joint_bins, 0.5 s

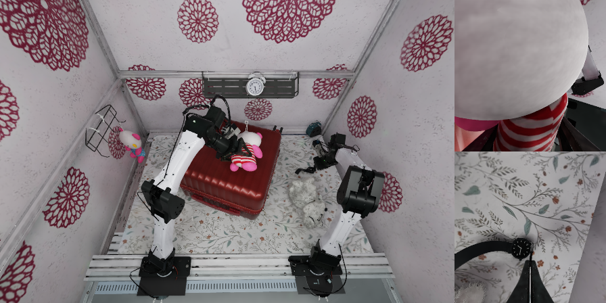R joints -18 118 90 -40 -7 -33, 456 -433 71, 40 -1 -92, 25 -96 12, 3. L joints -27 117 135 -83 47 -25, 321 -7 314, -8 -77 -63, -20 -61 77, 68. Camera -125 59 894, 63 -1 -77, -1 -100 0

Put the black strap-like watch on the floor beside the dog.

128 128 128 128 128 128 3 128 128 128 128 128 128 79
